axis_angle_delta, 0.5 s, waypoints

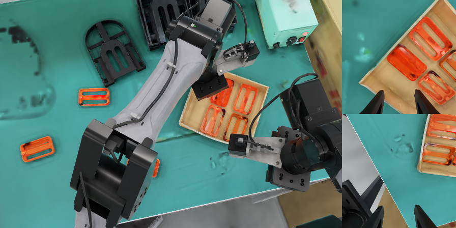R 164 -186 104, 6 16 -99, 91 -41 -1, 45. L 372 -115 59, 4 -24 -97, -99 -17 0, 45. Camera 81 31 822, 30 -6 -95, -21 -98 0

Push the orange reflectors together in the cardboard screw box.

right position: 0.0 -0.1 -0.1; rotation: -0.49 -0.05 0.87 0.4; gripper: 4.4
left position: -1.8 1.4 -1.0; rotation: -0.06 0.02 -1.00 43.0; gripper: 4.4
